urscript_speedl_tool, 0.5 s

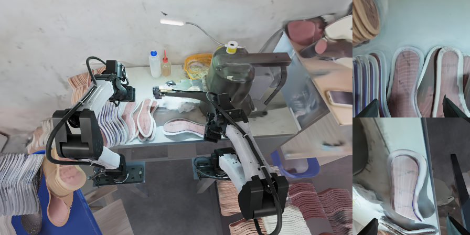R 138 738 353, -22 94 27, -18 23 -95, 75. L -244 709 509, 1 92 40, 100 -1 1, 69. Camera 838, 0 87 49, 100 0 0

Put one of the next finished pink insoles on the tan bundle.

speedl(in_tool([0.000, 0.000, 0.000, 0.00, 0.00, 0.00]), a=5) # right
rq_move(43) # right
speedl(in_tool([-0.052, 0.068, 0.002, -0.07, -0.03, 0.07]), a=5) # left
rq_move(66) # left
